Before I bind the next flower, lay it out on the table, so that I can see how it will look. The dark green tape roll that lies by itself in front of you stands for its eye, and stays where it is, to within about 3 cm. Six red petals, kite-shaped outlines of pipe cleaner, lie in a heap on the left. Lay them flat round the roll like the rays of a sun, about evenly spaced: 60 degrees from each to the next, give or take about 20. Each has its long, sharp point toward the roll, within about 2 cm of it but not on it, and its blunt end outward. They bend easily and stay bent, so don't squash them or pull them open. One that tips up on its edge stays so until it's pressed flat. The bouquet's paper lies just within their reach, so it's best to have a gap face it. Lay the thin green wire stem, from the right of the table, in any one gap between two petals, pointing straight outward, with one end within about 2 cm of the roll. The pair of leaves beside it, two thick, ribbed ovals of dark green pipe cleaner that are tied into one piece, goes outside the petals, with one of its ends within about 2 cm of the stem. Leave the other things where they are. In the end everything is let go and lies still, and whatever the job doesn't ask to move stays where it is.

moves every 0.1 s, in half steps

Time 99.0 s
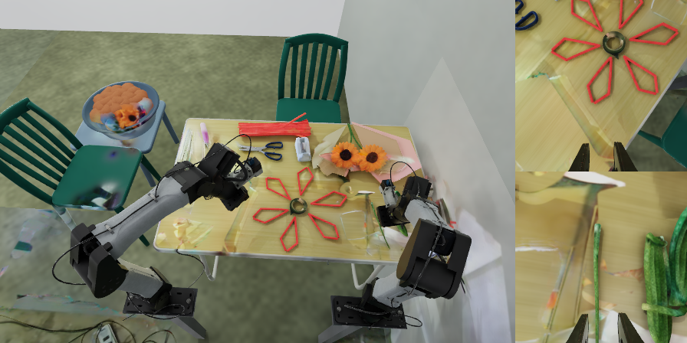C555 R611738364501592540600496509025 L491692361546583531560496420021

L407464508502464501500
L433464506506472500500
L432462508506472500500
L424462507504470501500
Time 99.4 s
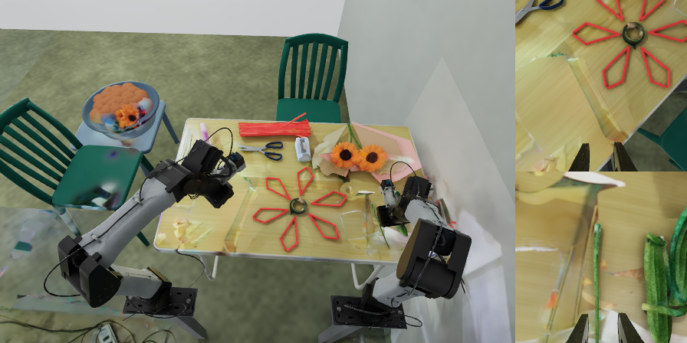C555 R611738364501592540600496509025 L480689362540585535571496429021

L412452514504464499500
L438450512509474497500
L438448510511474497500
L427454506506472500500
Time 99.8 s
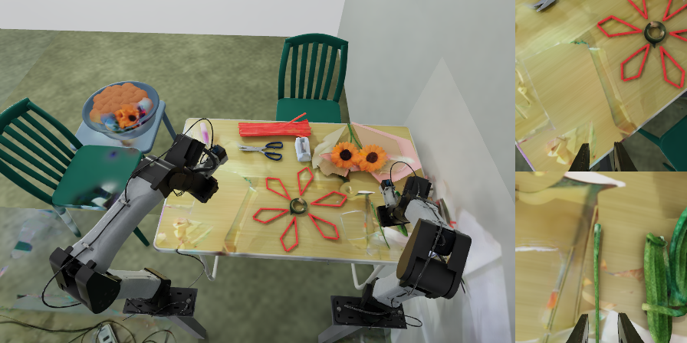C555 R611738364500592540600496509025 L470685364535585539580495440021

L413448510506466500500
L437454507509476499500
L439454506509476499500
L430456503506474500500
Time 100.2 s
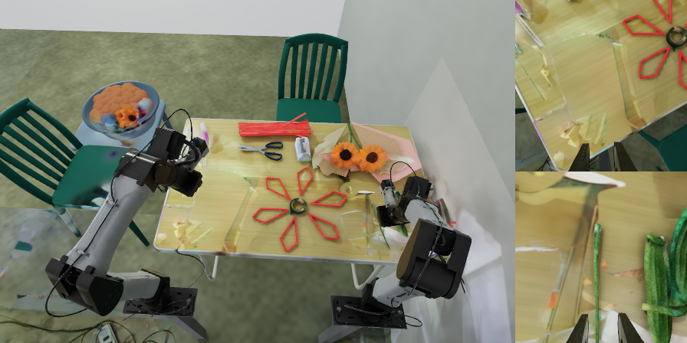C555 R611738364500592540600496509025 L458681366528586543588495453021

L417450505508470502500
L441458502508480501500
L442460503508482501500
L433460500506478502500
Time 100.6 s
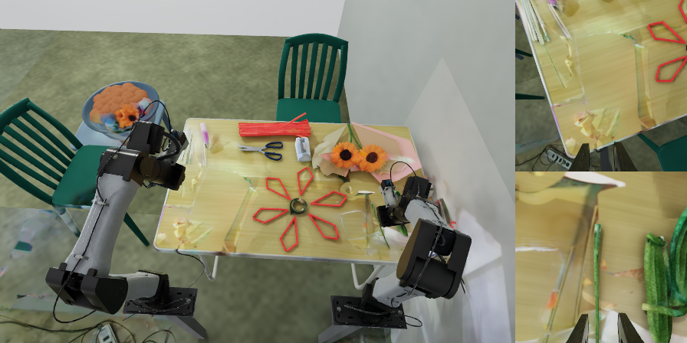C555 R611738364500592540600496509025 L447676368521586547594496466021

L424456503504474501500
L447464502504482501500
L455472503504484501500
L458474499502484501500
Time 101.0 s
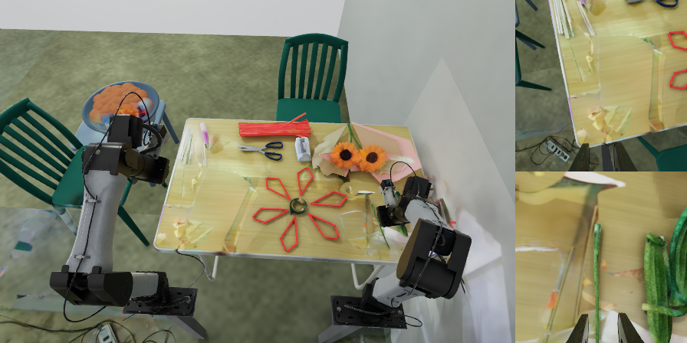C555 R611738364500592540600496509025 L438672369515586548597496478021

L456472501502484501500
L462474501504486501500
L471478499504488501500
L480482496502492501500
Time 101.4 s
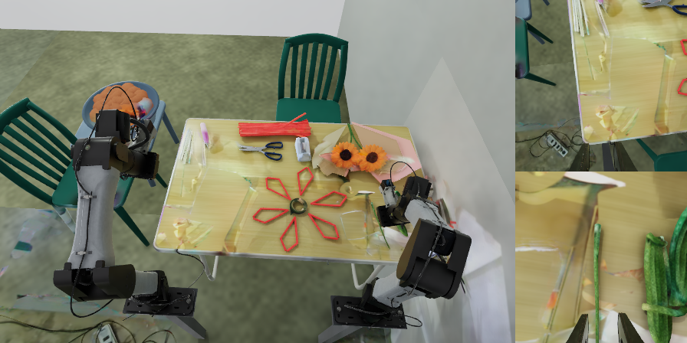C555 R611738364500592540600496509025 L432669371511587549599496486021

L483484495502492501500
L483484495502490501500
L483484495504488501500
L480482496504488501500
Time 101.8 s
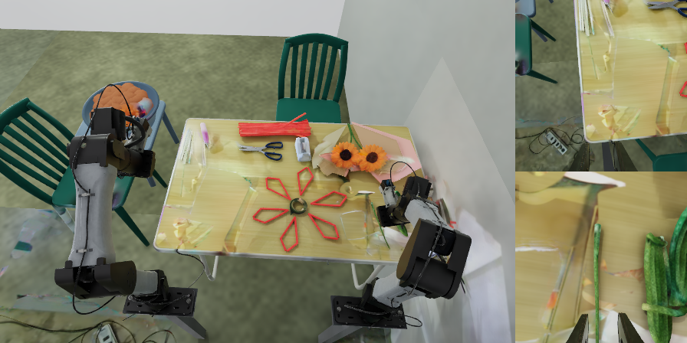C555 R611738364500592540600496509025 L429668371509587549599496489021

L478482495502486501500
L483486495502488501500
L489488494502490501500
L494490492504492501500
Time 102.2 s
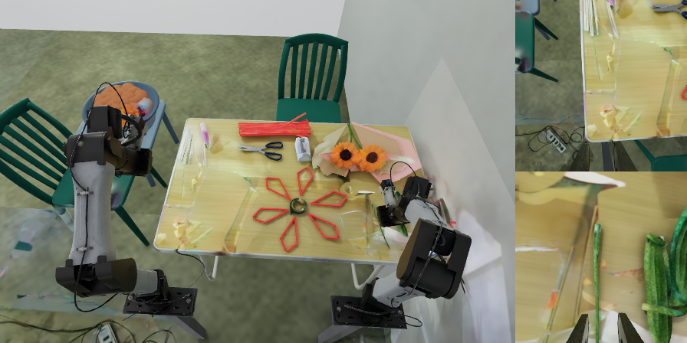C555 R611738364500592540600496509025 L428667371508587549600495492021

L494490492504492501500
L494490492503494503500
L494490492503494503500
L494490492503494503500
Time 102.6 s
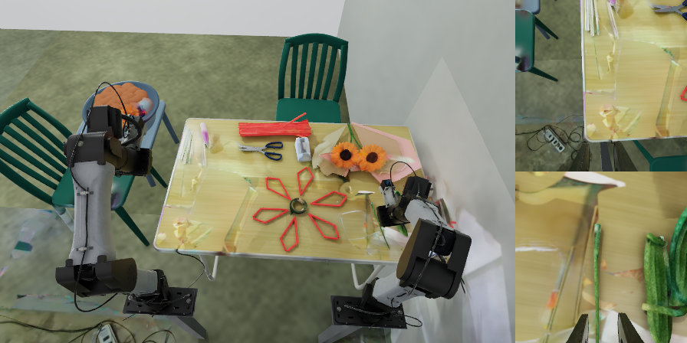C555 R611738364500592540600496509025 L428667371507587549600495494021

L496490492
L498492493
L499494496
hold
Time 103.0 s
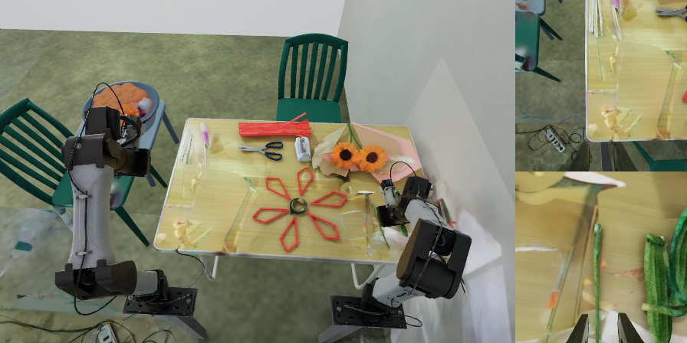C555 R611738364500592540600496509025 L427666370505586551600496496021

hold
hold
hold
R502516494495500503500
R506530489491498503500
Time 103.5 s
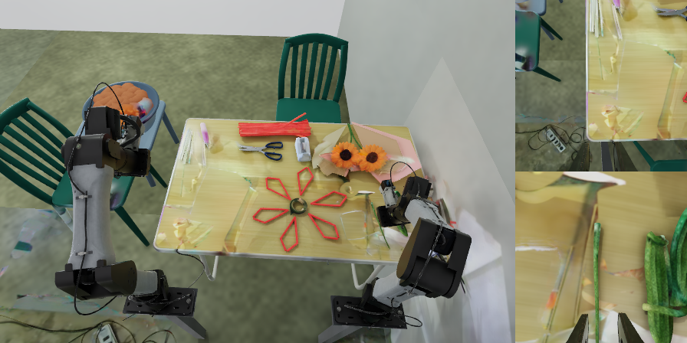C555 R611739363500592539600497508025 L427666370505586551600496496021

R504530489491498503500
R499526489491498503500
R496522492493496502500
R496522492492498504500
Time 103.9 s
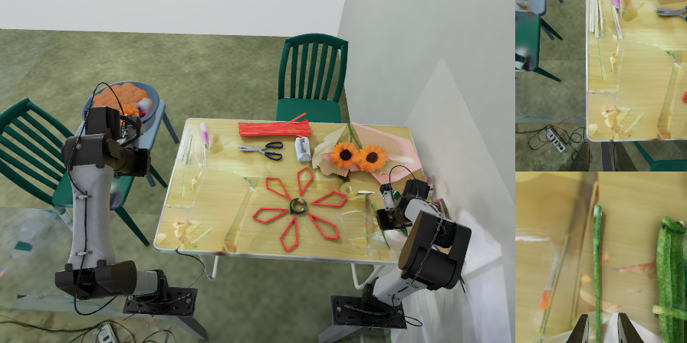C555 R611744361498594534600499508025 L427666370505586551600496496021

R496520492493498502500
R497516495495498503500
R497514495495498503500
R497514495495498503500
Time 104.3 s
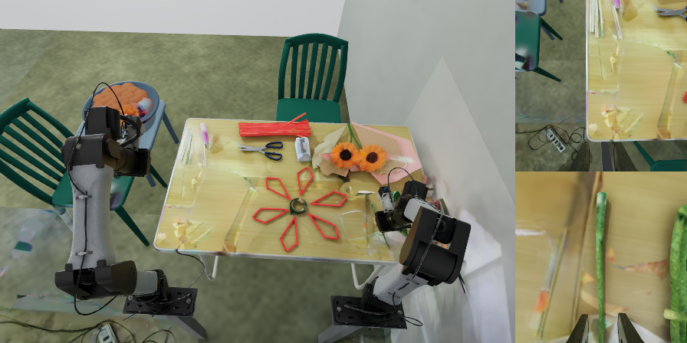C555 R610747360496595530600502508025 L427666370505586551600496496021

R497516495493498502500
R497510495
R499504497
R498504499
R499504497
R499504497
R499504497
R499504497
R499504497
R499504497
R499504497
R499504497
R499504497
R499504497
R498504499
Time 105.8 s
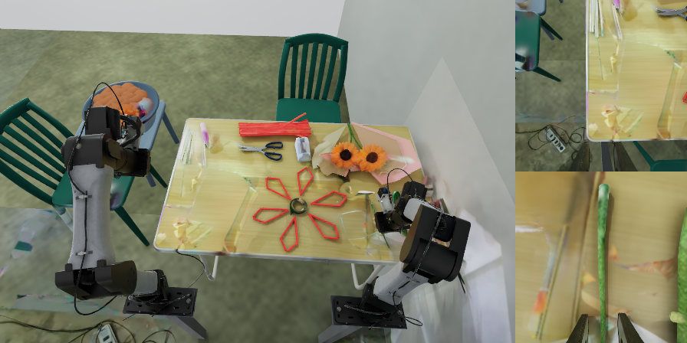C555 R610748360495596529600502508025 L427666370505586550600496496021

R499504497498498499475
R499504497498498499475
R497504497497498501494
R499504497
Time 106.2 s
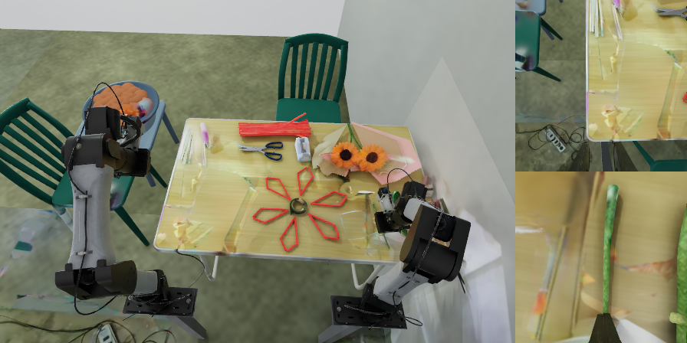C555 R610748360495595529600502508002 L427666370505586550600496496021

R499504497
R499504497
R501494503501498498499
R503484505505498497499
R505466512513498493499
R509446518518498489498
R507426523518498491498
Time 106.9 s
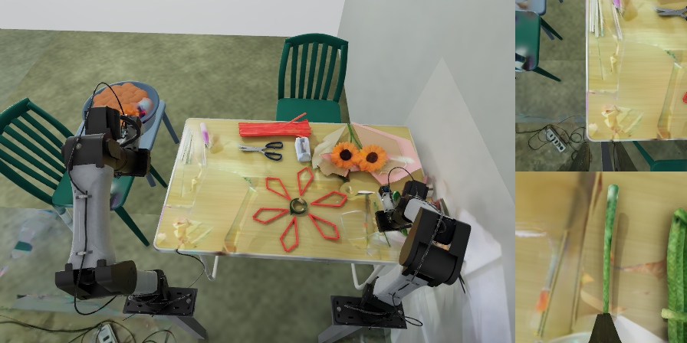C555 R611745361497595532600500508002 L427666370505586550600496496021

R503416522513498493498
R490414530508488494499
R483406547513480493499
R463418551513464493499
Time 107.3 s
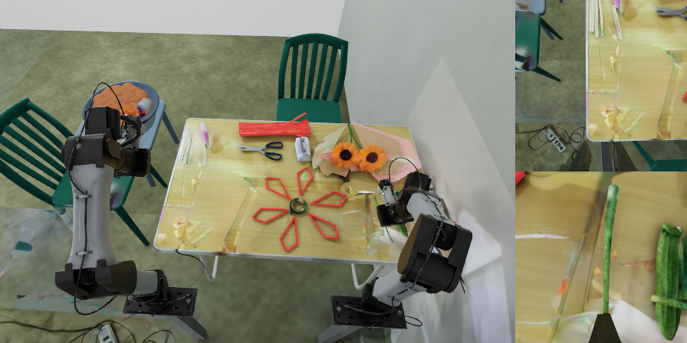C555 R608736362495595531599501514002 L427666370505586550600496496021

R447432548512456495499
R436448543509448497498
R430458541509446497499
R429468538509446497499
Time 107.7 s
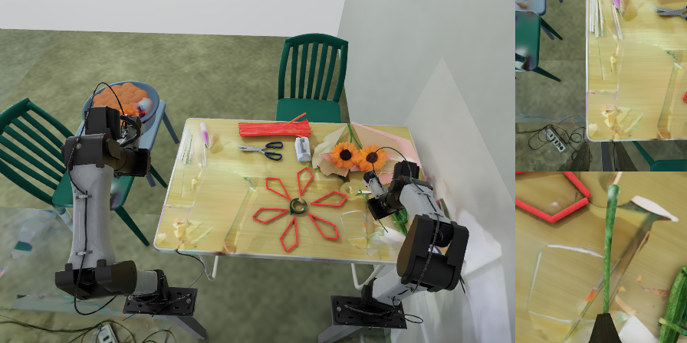C555 R599731367488595530592500538002 L427666370505586550600496496021

R426478535505446497499
R425486531503446499499
R425486533504446499498
R425494531504446499499
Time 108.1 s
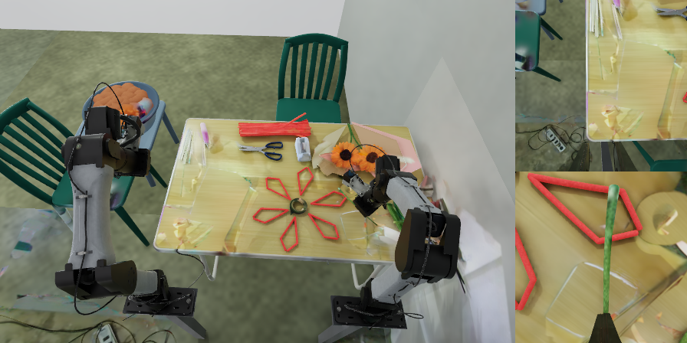C555 R588732371480595524579501562002 L427666370505586550600496496021

R426500527504444499499
R433514521504444499498
R442520517504448499498
R460512519506460500498
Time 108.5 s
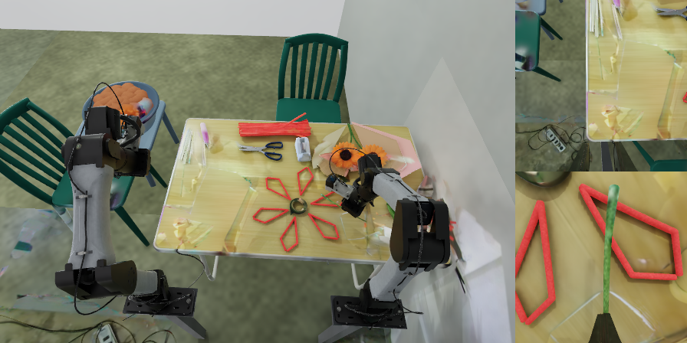C555 R579737372475596515560503580002 L427666370505586550600496496021

R472514514508464501498
R481514515508468501499
R481518508506470500499
R481520500504472501499
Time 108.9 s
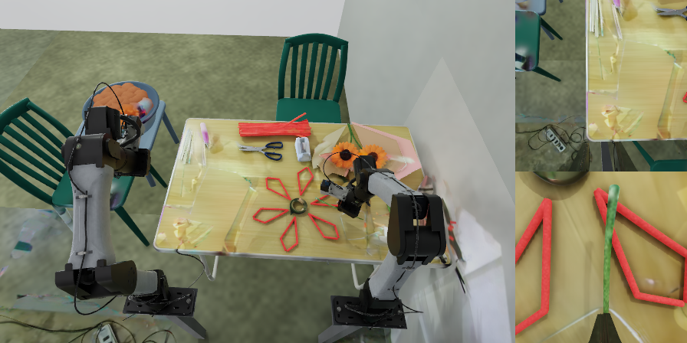C555 R577741374474595513548501588002 L427666370505586550600496496021

R484514499504478501499
R487514496502480501498
R487514496502480501498
R489516494500480500498
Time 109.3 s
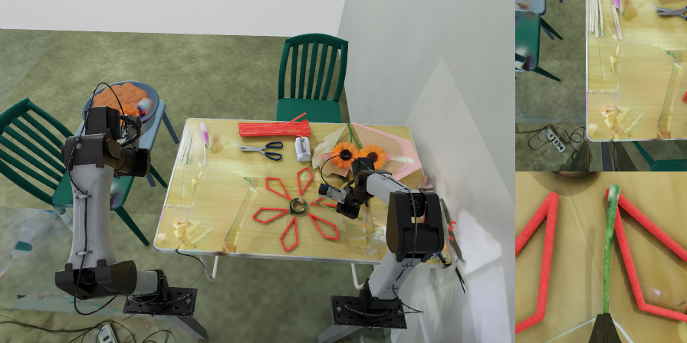C555 R577743374473596512540500591002 L427666370505586550600496496021

R489516494500480500499
R489514496502482501498
R489508496501486503499
R489502496501490503499
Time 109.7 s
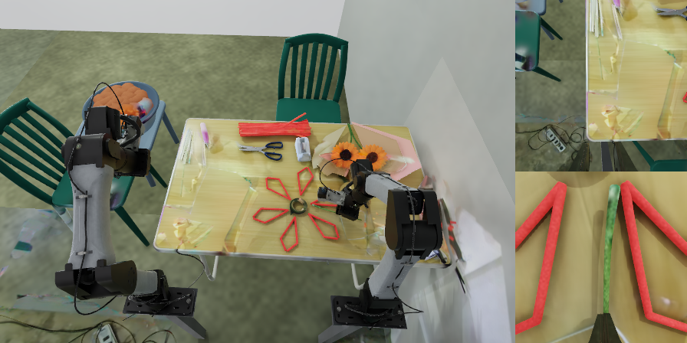C555 R577745374472596510535500594002 L427666370505586550600496496021

R490500499501494503499
R490498499
R490498499
R492498499
R492500499
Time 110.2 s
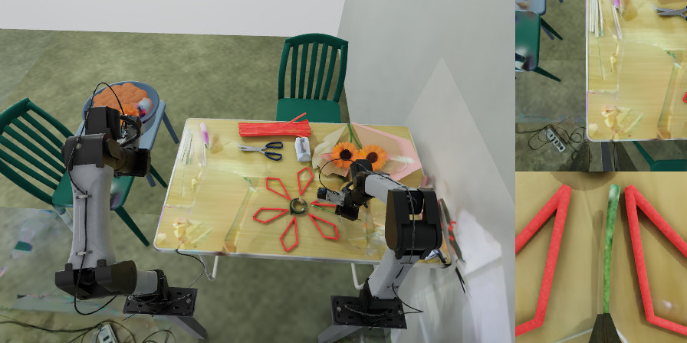C555 R576745373472595509533501594002 L427666370505586550600496496021

R494498500
hold
hold
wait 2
R501502498500492500499
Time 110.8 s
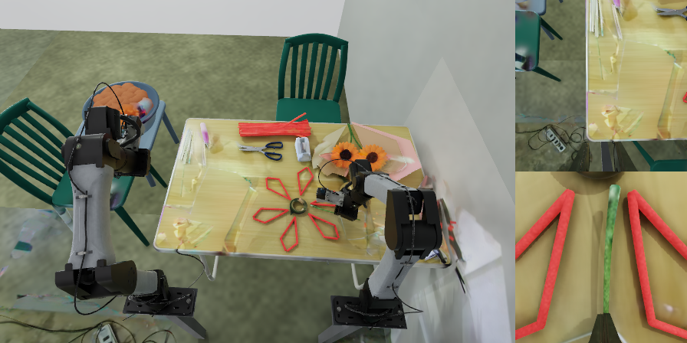C555 R576745373471595509532501595002 L427666370505586550600496496021

R501506498498484499499
R501510496496486499499
R501514496494492500499
R502508501
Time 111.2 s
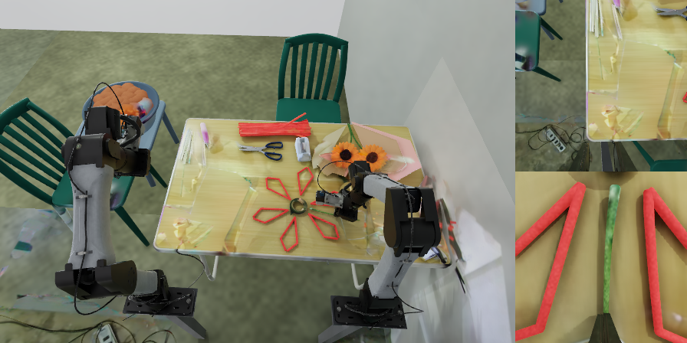C555 R575748373471595506527502596002 L427666370505586550600496496021

R502504501
R501500503498500499521
R501500503498500499521
R501500503498500499513
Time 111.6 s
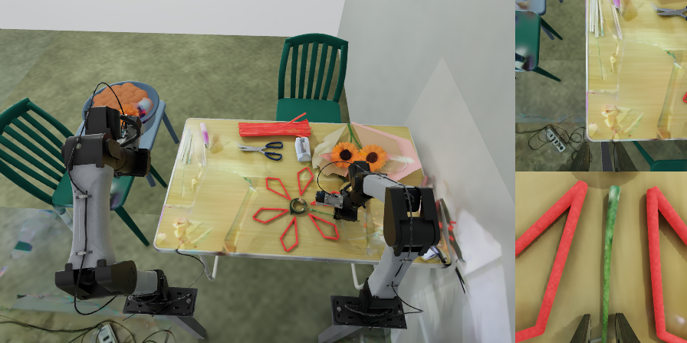C555 R575748373471595506526502597021 L427666370505586550600496496021

hold
hold
R503498503
R503482509504500499500
R501466515513500500500
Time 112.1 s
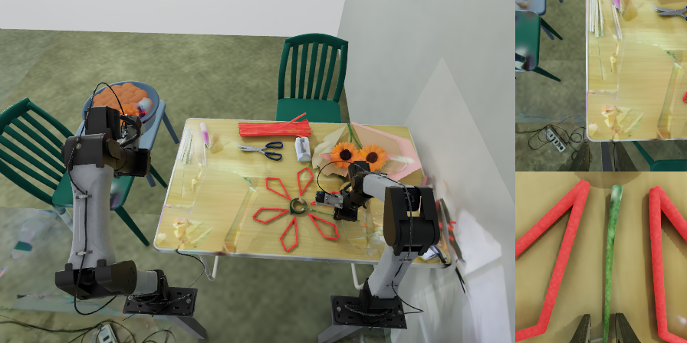C555 R575748372471595505526503597021 L427666370505586550600496496021

R502440526523500499500
R502414534532500500500
R483416514529500501500
R470436490519500500500
